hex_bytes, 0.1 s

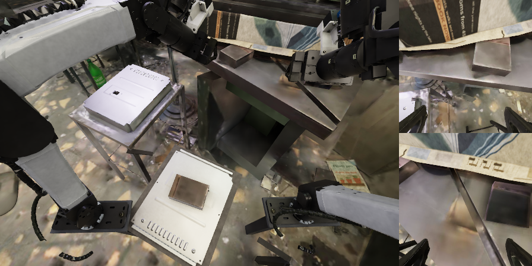R 286 286 384, 6 72 69, 100 0 -8, 92. L 9 283 485, 48 64 60, 78 -1 -62, 93. Camera 563, 1 83 56, 100 -1 0

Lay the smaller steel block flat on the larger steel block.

81B88D83379880886700087384B88E7C783F829000
